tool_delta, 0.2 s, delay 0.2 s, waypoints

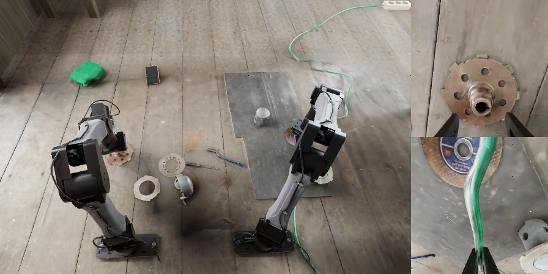R 383 800 506, -6 99 -10, 81 -1 -58, 7. L -342 847 498, -6 97 23, 97 0 25, 54. Camera 891, 2 83 55, 100 -2 0

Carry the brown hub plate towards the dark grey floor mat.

R500500500500499499493 L499499524500500499501
